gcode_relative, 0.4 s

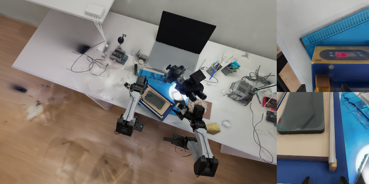R 212 -51 132, 27 81 -52, 95 -30 2, 36. L 202 257 146, 7 10 -99, 94 -34 3, 44. Camera -64 145 1220, 27 10 -96, 34 -94 0

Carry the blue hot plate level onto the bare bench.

T1 G91 G1 X0.7 Y12.6 Z-15.7 A-0.4 B0.8 C0.8 S35.6
T2 G91 G1 X-4.3 Y-3.5 Z-15.8 A0.0 B0.9 C0.4 S43.9
